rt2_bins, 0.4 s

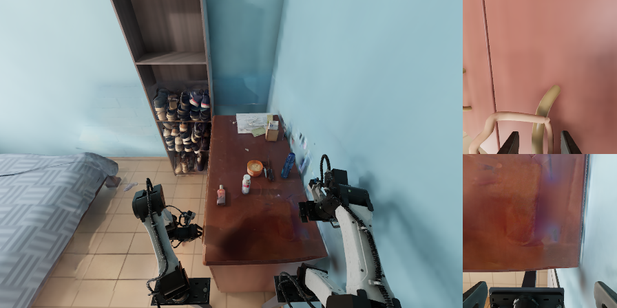R 196 -269 200, 25 0 -97, 0 -100 0, 92. L 262 192 -129, 22 -80 -55, -1 -57 82, 36. Camera -96 43 839, 70 -1 -72, -2 -100 0

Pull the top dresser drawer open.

0 128 128 128 128 128 128 4 128 128 128 128 127 129 157
